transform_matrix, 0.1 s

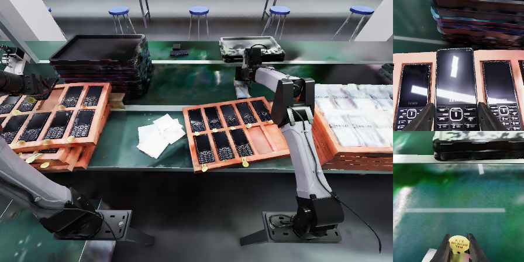R 712 -240 52, 83 -1 -56, -1 -100 0, 20. L 411 583 185, 66 10 -75, 13 -99 -2, 56. Camera -70 -4 557, 61 1 -79, 1 -100 -1
right matrix: 0.562 -0.011 0.827 0.712 -0.006 -1.000 -0.009 -0.240 0.827 0.000 -0.563 0.052; gripper: 0.020
left matrix: 0.741 0.128 0.659 0.411 0.080 -0.992 0.102 0.583 0.666 -0.023 -0.745 0.185; gripper: 0.056

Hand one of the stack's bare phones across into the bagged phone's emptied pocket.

right matrix: 0.524 -0.001 0.851 0.728 -0.001 -1.000 0.000 -0.247 0.851 -0.001 -0.524 0.039; gripper: 0.008
left matrix: 0.727 0.111 0.677 0.389 0.079 -0.994 0.078 0.515 0.682 -0.003 -0.731 0.197; gripper: 0.051
